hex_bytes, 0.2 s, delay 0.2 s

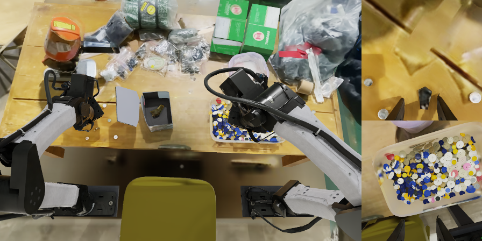R 182 691 235, 8 96 25, 96 0 -29, 36. L -318 835 294, -22 94 26, 81 3 58, 37. Camera 851, 0 95 32, 100 0 0

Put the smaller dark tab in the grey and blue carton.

8008008008008008009CA83C8017D281183A7FE9CC
